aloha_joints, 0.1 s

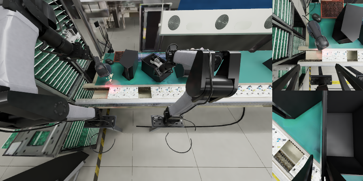R joints -2 91 62 -39 -20 -40, 356 -180 92, 35 35 -87, 66 -75 -3, 27. L joints 12 76 98 -84 7 10, 274 270 300, 47 -1 -88, 0 -100 1, 92. Camera -99 -27 565, 52 1 -85, 0 -100 -2
[0.215, 1.322, 1.709, -1.466, 0.126, 0.177, 1.00, -0.039, 1.591, 1.085, -0.685, -0.353, -0.694, 0.30]

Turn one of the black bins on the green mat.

[0.215, 1.322, 1.709, -1.466, 0.126, 0.177, 1.00, -0.041, 1.597, 1.086, -0.661, -0.324, -0.668, 0.15]
